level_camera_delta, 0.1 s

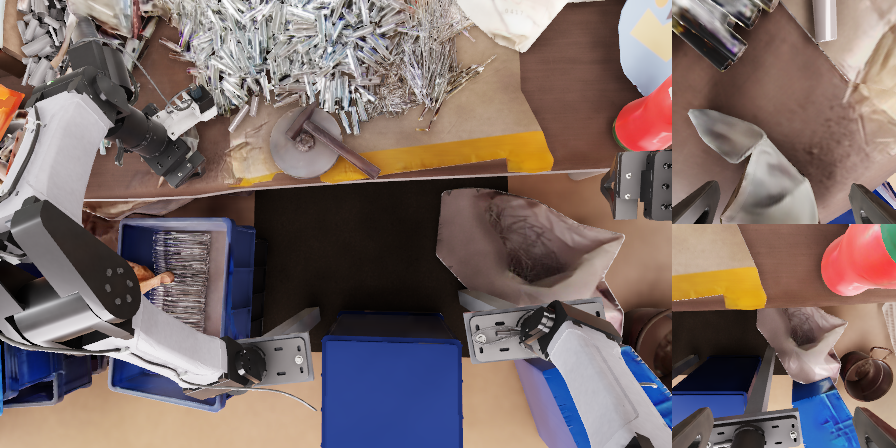R 299 499 83, 1 98 20, 100 -1 0, 91. L -358 670 181, 3 100 -1, 70 -3 -72, 87. Camera 699, -13 99 8, 99 13 0

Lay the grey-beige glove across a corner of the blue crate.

R500500500500500500501 L495508500500499503499
